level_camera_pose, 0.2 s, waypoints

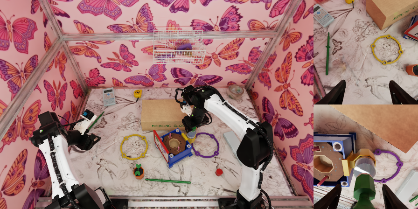R 170 730 447, -3 100 1, 88 2 47, 67. L -292 661 374, 34 77 54, 85 0 -53, 68. Camera 880, -1 77 64, 100 1 0
R542682362497600501588502547067 L427665343534577554585500447068

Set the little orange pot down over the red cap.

R543682362499600501588501547068 L427665343534577554585499447068
